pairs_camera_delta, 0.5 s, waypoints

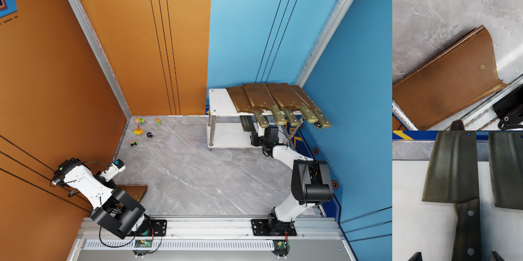R 366 37 978, -2 -21 98, 100 -2 1, 59. L -372 257 734, 22 44 87, 80 43 -43, 0. Camera 891, -1 -64 -77

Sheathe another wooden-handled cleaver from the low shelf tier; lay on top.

R: position x=+10 y=-9 z=-6 rotation rx=+0.3 ry=+2.2 rz=+2.3 grip=+1 | L: position x=+0 y=+0 z=+0
